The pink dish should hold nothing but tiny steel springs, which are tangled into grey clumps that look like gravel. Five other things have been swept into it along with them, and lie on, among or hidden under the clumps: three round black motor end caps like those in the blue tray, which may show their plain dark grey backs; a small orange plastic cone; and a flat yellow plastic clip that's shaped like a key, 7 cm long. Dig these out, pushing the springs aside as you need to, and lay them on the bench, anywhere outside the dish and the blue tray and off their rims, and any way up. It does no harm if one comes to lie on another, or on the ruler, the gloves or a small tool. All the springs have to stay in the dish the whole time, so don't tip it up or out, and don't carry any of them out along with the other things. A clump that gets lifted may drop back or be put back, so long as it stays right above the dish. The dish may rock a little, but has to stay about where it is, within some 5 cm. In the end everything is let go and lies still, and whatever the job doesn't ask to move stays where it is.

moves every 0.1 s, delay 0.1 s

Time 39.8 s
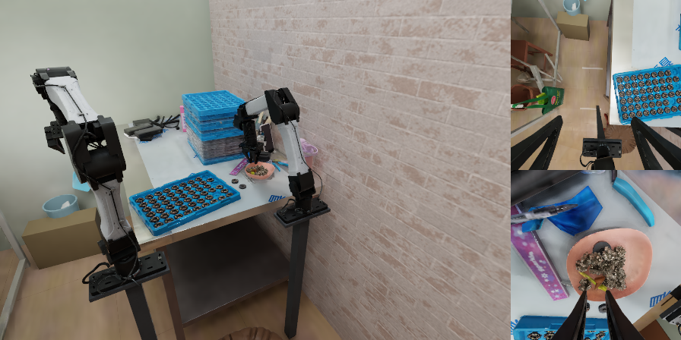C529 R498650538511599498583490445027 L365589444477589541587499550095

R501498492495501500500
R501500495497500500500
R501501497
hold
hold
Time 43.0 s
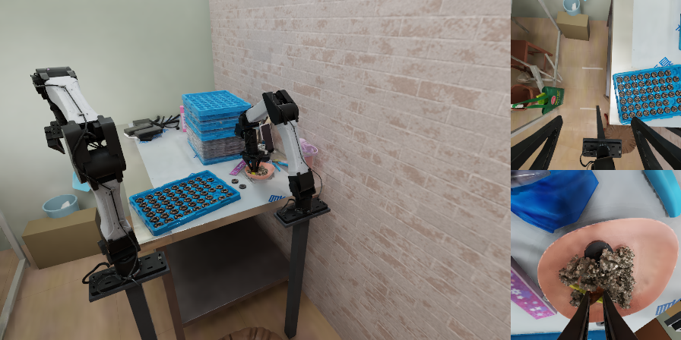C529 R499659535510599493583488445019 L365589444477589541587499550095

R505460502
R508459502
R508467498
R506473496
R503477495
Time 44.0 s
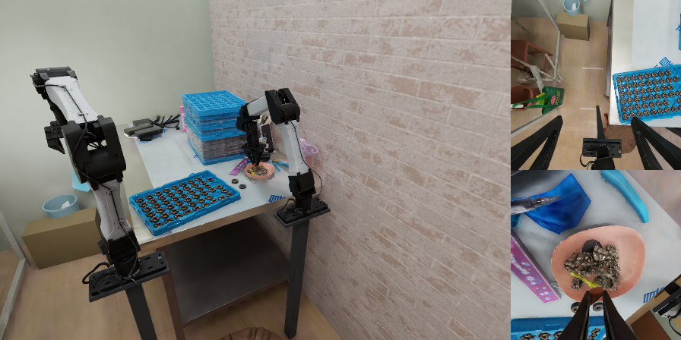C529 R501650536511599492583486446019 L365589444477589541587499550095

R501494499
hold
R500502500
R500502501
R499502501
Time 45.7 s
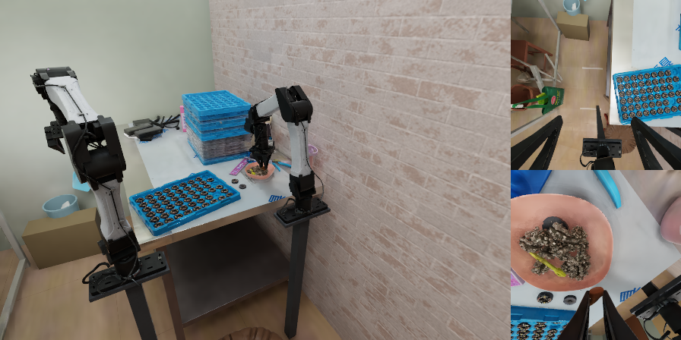C529 R510649524510599492590488458019 L365589444477589541587499550095

R519530474506474508500
R508542489505480506500
R497538504505487505500
R494530509505492504500
R494517510505496504500
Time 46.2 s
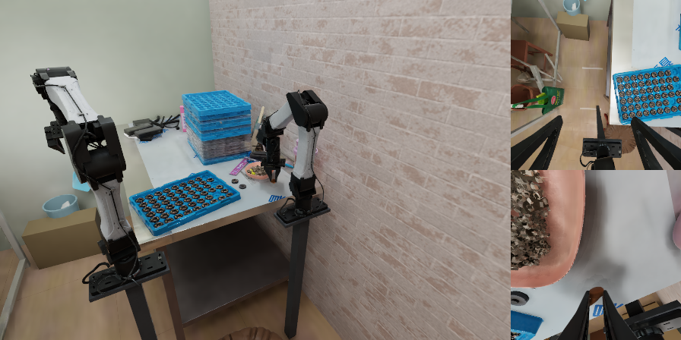C529 R520659510503600497599496484019 L365589444477589541587499550095

R496510506503497503500
R498506502502498502514
R500506499500499501514
R500506498500499500510
R501506497
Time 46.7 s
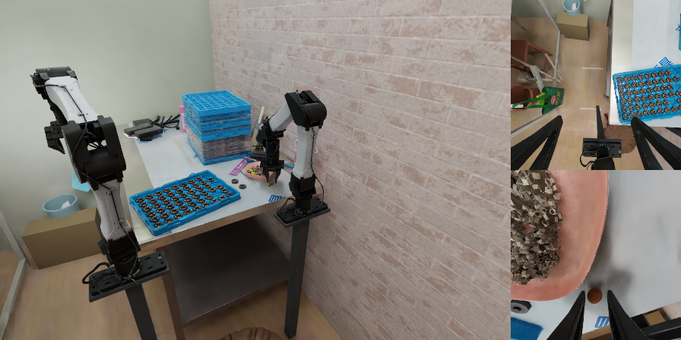C529 R519661513500600501599500487032 L365589444477589541587499550095

R501505497
R500503498
hold
hold
hold
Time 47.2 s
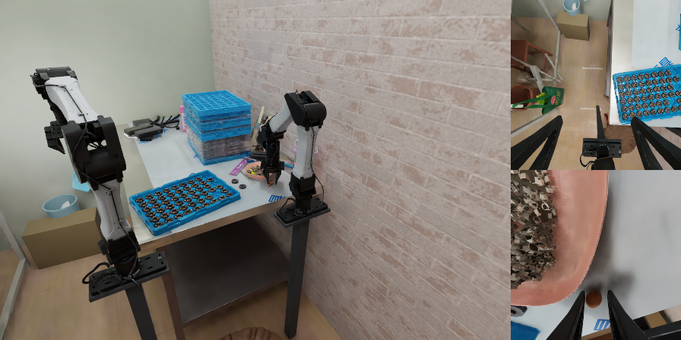C529 R519662512501600501599500487032 L365589444477589541587499550095

hold
R500487499
R501473499
R491460509500495500500
R480449521501490501500
R465460533501484501495
R458479536499481499495
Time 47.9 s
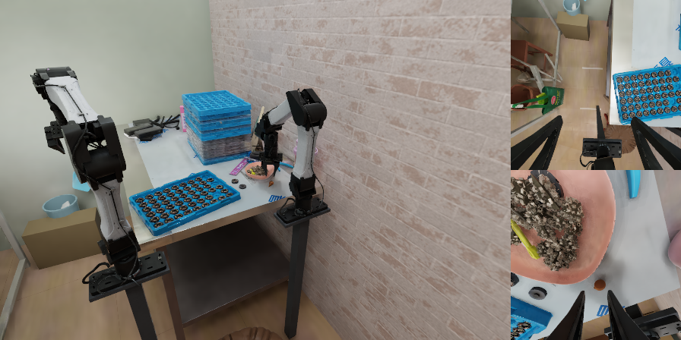C529 R515652518499600503600501492032 L365589444477589541587499550095

R458496533496480497490
R460499532497481498490
R469495526499484499490
R476492520500487500494
R487493508499492500500
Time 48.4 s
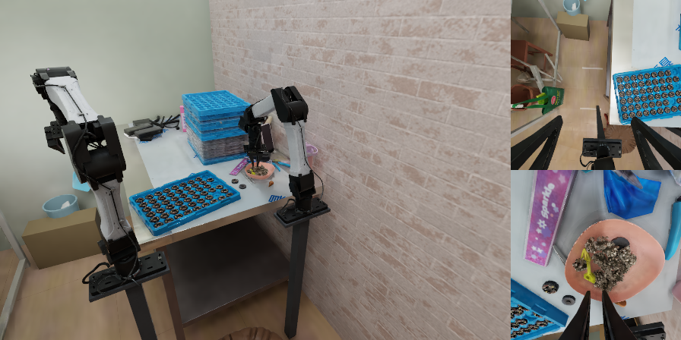C529 R499651533500600501599500514016 L365589444477589541587499550095

R494494502499495499500
R497495498499497499500
R497495498
R497495500
R497495500
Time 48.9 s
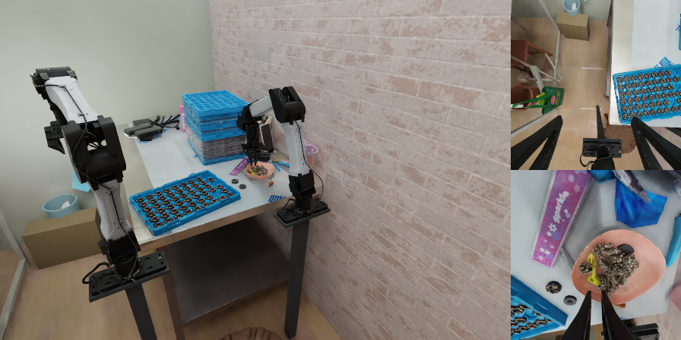C529 R498650534501600500598499519015 L365589444477589541587499550095

R497496501
R498498500
hold
hold
hold
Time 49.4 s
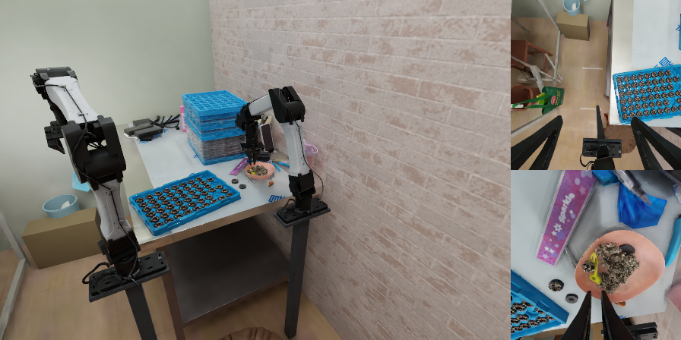C529 R497649534501600500598499520015 L365589444477589541587499550095

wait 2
R500502502500500500495
R500504503500499500495
R500510503500499500493
R500515503501500501494
R500519503501500501495
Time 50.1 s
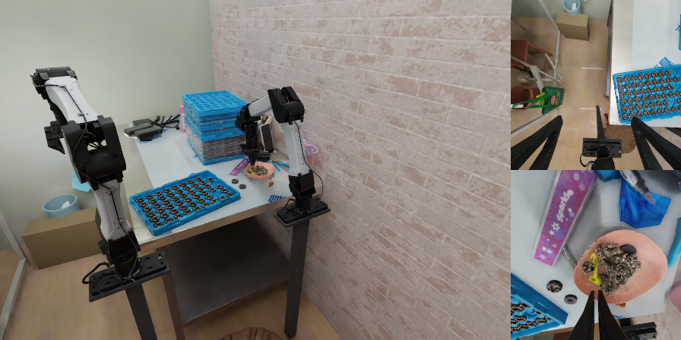C529 R497650534501600499598499521004 L365589444477589541587499550095

R501523502
R501523501
R501521501
R501515501
R501511501
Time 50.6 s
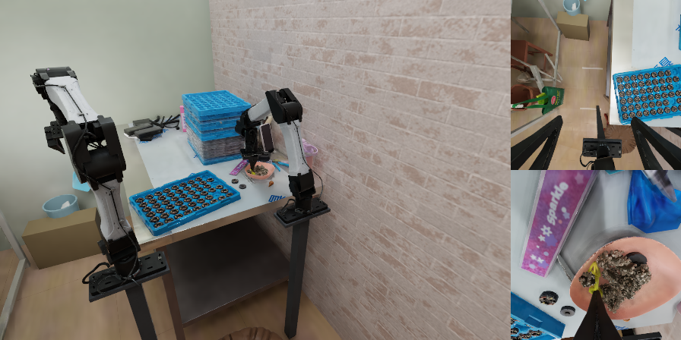C529 R497657534501600499598499521000 L365589444477589541587499550095

R502507501
R502506500
R503506499
R503506499
R503505499500501500511
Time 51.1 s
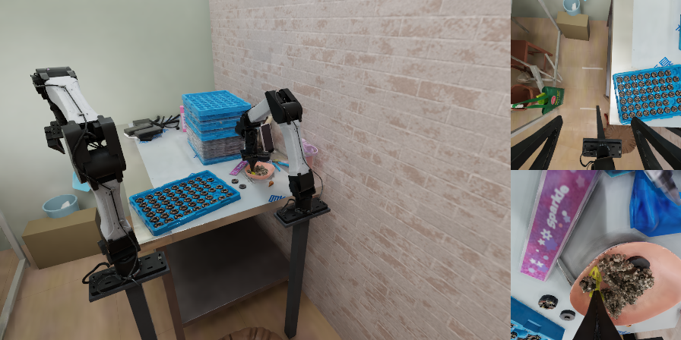C529 R496658535500600500598499521000 L365589444477589541587499550095

R502503500500501500511
R501501500500500500509
hold
hold
hold
R500500501500500500511
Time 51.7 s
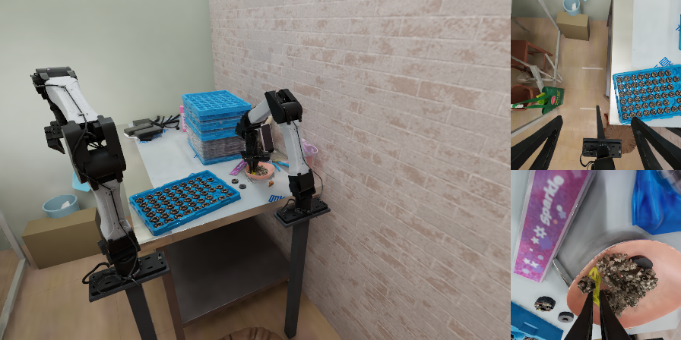C529 R497659534501600500598499521010 L365589444477589541587499550095

R500500501500500500511
R500500501500500500506
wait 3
R499501501
R499503501
R499506501501501500494
R499509501501500501494
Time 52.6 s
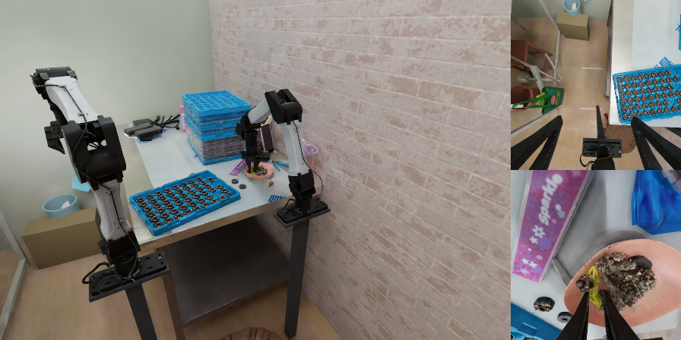C529 R497659534501600500598499521020 L365589444477589541587499550095

R500509500501500500495
R500507500
R500506500
R500506500
R500506500500501500495
R500505500500501500495
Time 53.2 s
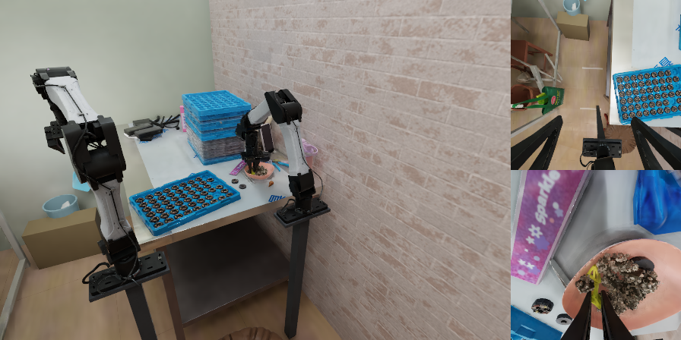C529 R497660534501600500598499521014 L365589444477589541587499550095

R500505499500501500492
R500505499500501500493
R501506498499501500494
R502507497499500499495
R502507497499500499495
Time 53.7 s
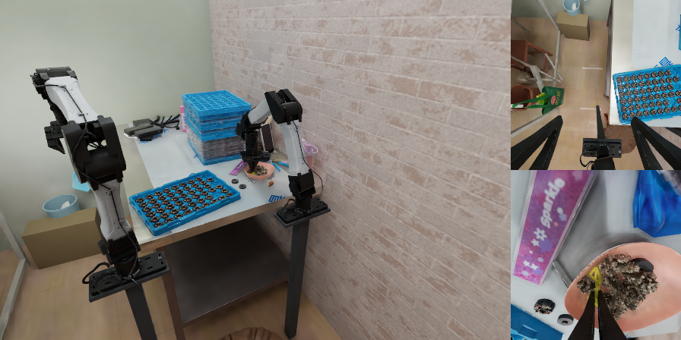C529 R496660535500600501598500521005 L365589444477589541587499550095

R502507497
R503508495497500498500
R503508494497500498500
R503508494497500498500
R503499495497500498504
R504491495497501498500
R505476495497500498500
R505460496
R511455497
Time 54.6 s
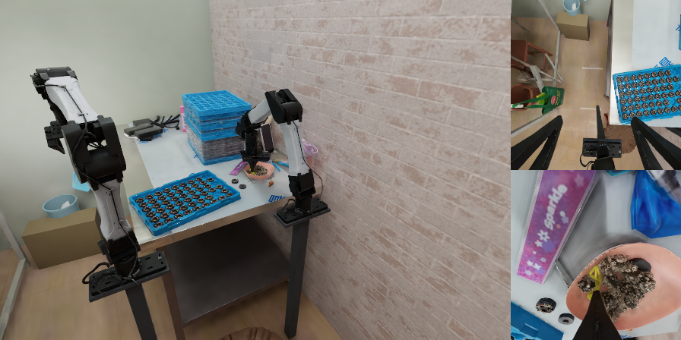C529 R496658535500600501598500521000 L365589444477589541587499550095

R518456496
R519466493
R513472493
R505478495
R502480496
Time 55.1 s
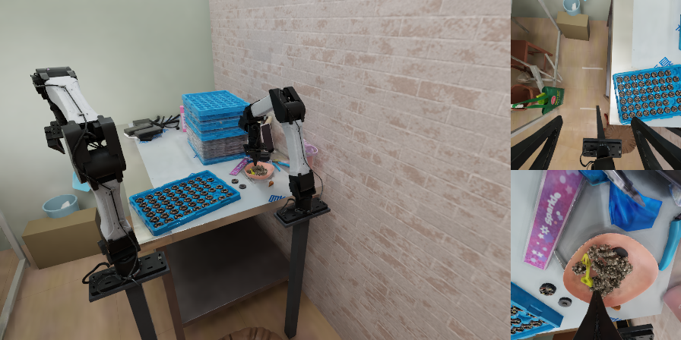C529 R500651535502600499598499521000 L365589444478589541587499550095

R502480497
R501482498
R500487499
R500494500
hold
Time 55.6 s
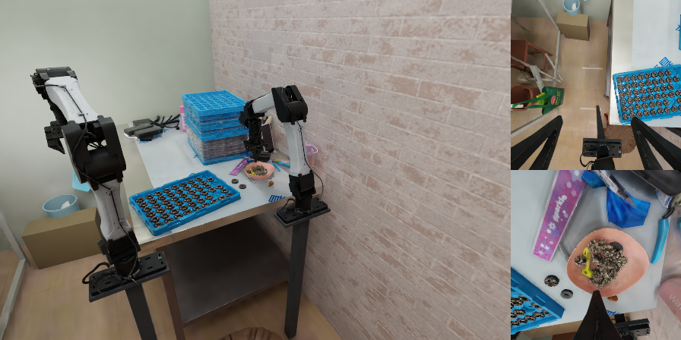C529 R501646535501600500598499521000 L365589444478589541587499550095

R500503500
R500503500
R499503501
R500502501
R500502501
R500502501
R499502501
R499502501
R500502501
R491507505500503500500
R483512510500506500500
R484520510500506500500
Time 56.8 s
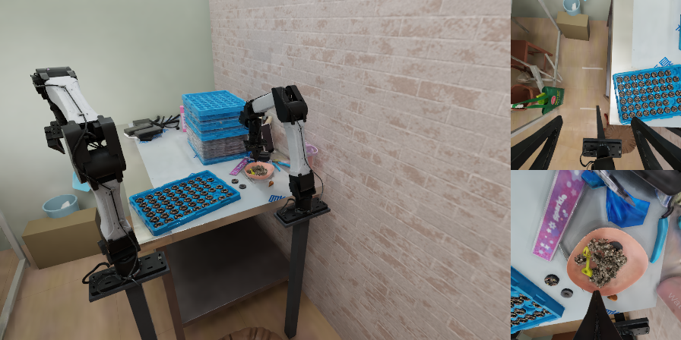C529 R500646535501600500598499521000 L365589444478589541587499550095

R489525505500505500500
R495526500500504500500
R498528498
R498528497
R498525497
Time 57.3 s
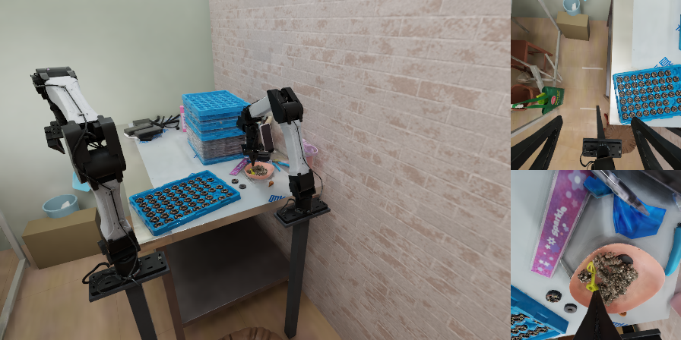C529 R497653538501600501599499517000 L365589444478589541587499550095

R498518497
R499513497
R499510496
R500509494
R501509493
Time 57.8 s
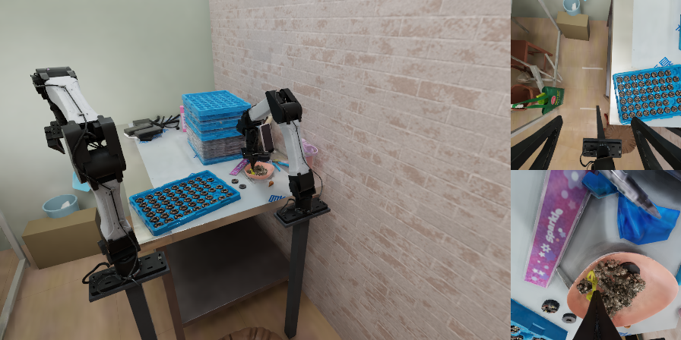C529 R497657539500600502599500516000 L365589444478589541587499550095

R501509493
R501509493498501499514
R500508494498500499510
R499505495499500499515
R498502498500500500507
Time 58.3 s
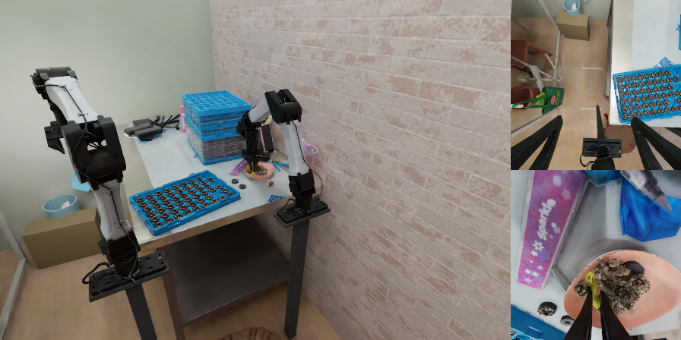C529 R497659537501600500599499516013 L365589444478589541587499550095

R498502499500500500505
R497504499
R497507499500500501495
R498510499500500501495
R497509499
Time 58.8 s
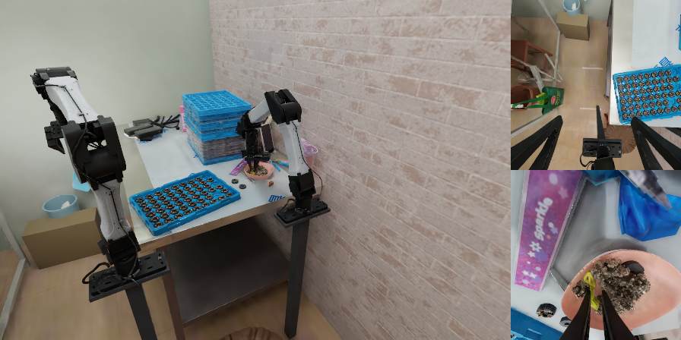C529 R497659537502600501599498515015 L365589444478589541587499550095

R498508499
R498508498
R499507497
R499507497
R499507497
R499507497
R499507497
R499507497
R499507497
R499507497
R499506497
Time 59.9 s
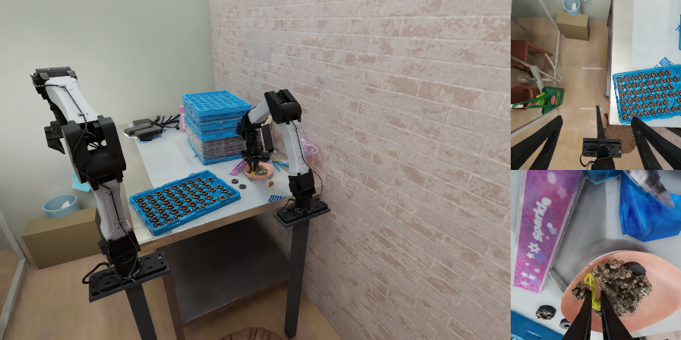C529 R497661537501600501599498515014 L365589444478589541587499550095

R498501500
R498496502
R498495503
R498496502
R498496502
R499496502
R499496502
R499496502
R499496502
R499496502
R499497502
R499498502
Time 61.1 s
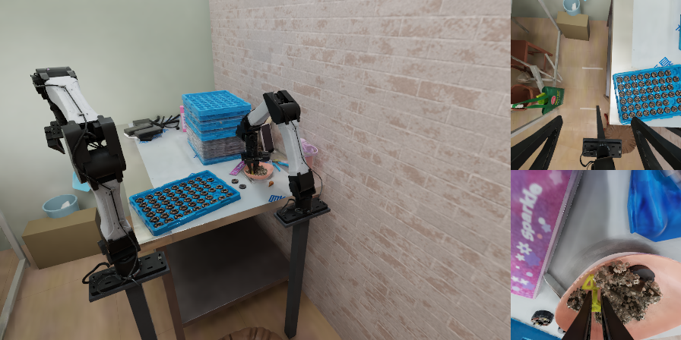C529 R497663536501600500599499515014 L365589444478589541587499550095

R499499502501499500495
R500499502501499500495
R500499502501500500494
R501500501500500499495
R501499501501499499495
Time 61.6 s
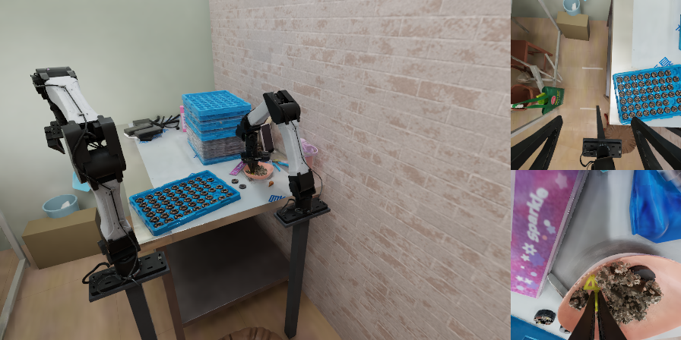C529 R496662537500600500599500515005 L365589444477589541587499550095

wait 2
R502492500500500500504
R501484500
R503467499
R505453498
R513455494
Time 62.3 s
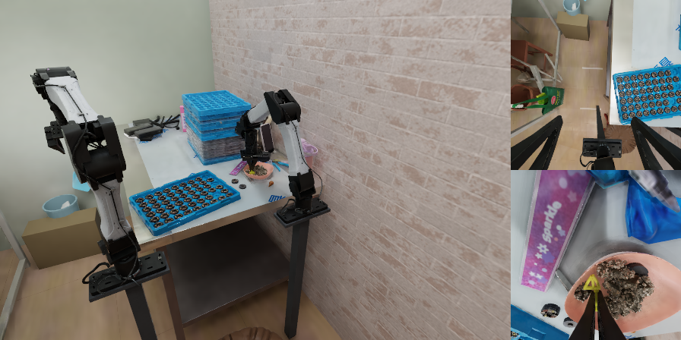C529 R495657538500600501599500515005 L365589444477589541587499550095

R521464489
R521483486496500497500
R517495489495500496500
R511502492496500497500
R509503494496500497500
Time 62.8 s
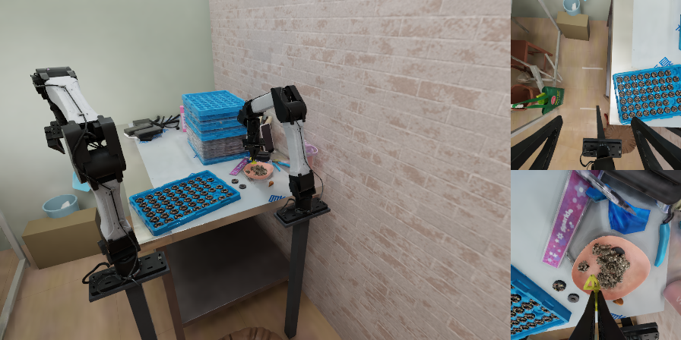C529 R498646537498600503599501516005 L365589444478589541587499550095

R508503495497501498500
R508503495497501498500
R506503497
R505502497
R503502497
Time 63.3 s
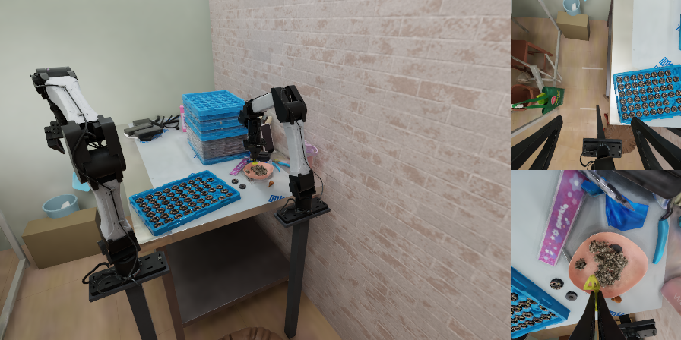C529 R499646536500600501599500516005 L365589444478589541587499550095

R502502498
R501502499
R501502499
R501502499
hold
hold
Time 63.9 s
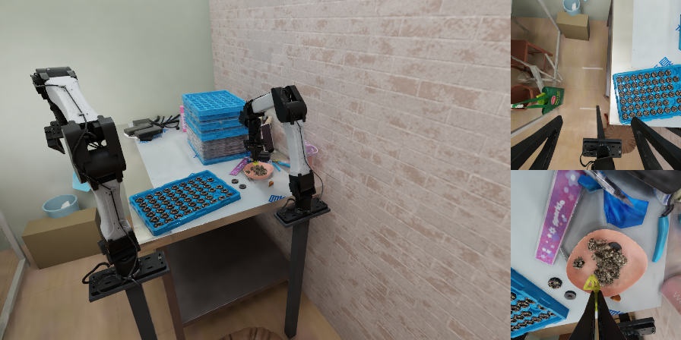C529 R500646535500600500599500516005 L365589444478589541587499550095

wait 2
R502501487
R505501473
R507500455
R505494448504500502500
R502492444505500503500
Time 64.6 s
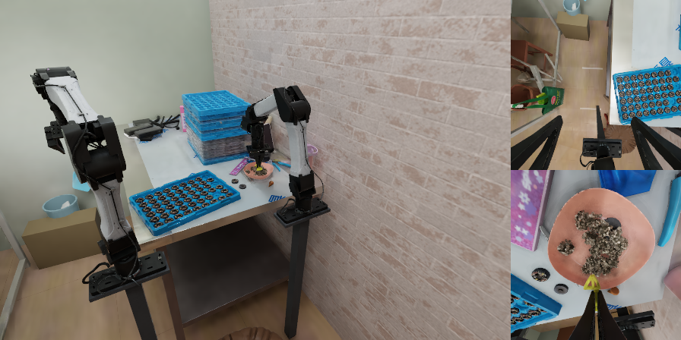C529 R504649524503600495599498517005 L365589444478589541587499550095

R503495443505501503500
R502510450504502503500
R502524455504503502500
R498535475503504502500
R494540493504504503500
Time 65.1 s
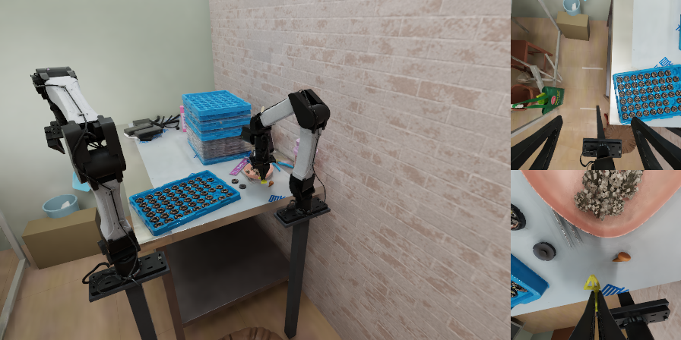C529 R509652500504600496598497520005 L365589444478589541587499550095

R489531507505504505500
R487524510505502504500
R487512510504502504500
R489505508504501504500
R492502505503501503514
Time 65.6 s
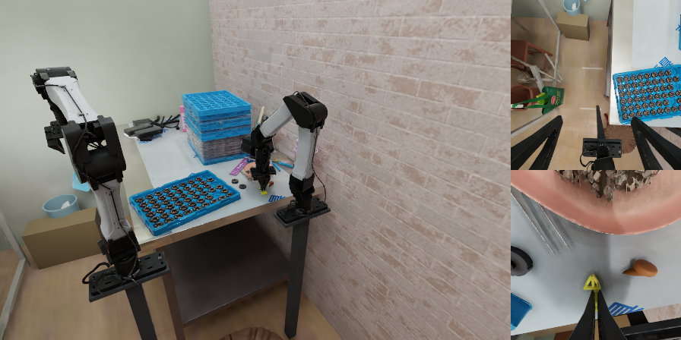C529 R508662499502600498598498517005 L365589444478589541587499550095

R495502503502501501514
R495501502501501501510
R496501502
R496501501
R497501500
